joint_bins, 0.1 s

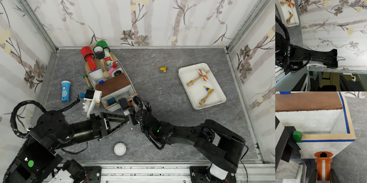R joints 57 106 49 30 23 16, 312 53 64, 76 44 -48, 48 -88 -5, 20. L joints -36 42 59 -26 36 -76, 142 79 377, 30 -94 -16, -11 -20 97, 54. Camera 2 36 858, 45 0 -89, 0 -100 0

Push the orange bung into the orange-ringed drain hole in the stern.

127 129 130 127 128 128 0 128 128 128 128 128 128 136
